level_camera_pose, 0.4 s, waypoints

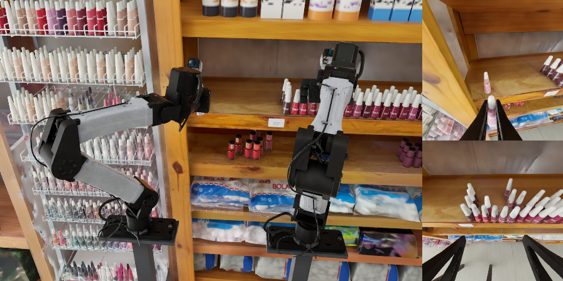R 321 430 947, 5 53 85, 100 2 -7, 95. L -35 440 983, 22 21 95, 97 2 -23, 15. Camera 749, 0 53 85, 100 0 0
R580608487505553585600502493095 L491610496522521595597502477015

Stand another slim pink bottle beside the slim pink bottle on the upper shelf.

R580607487 L500602508521516597598499479001
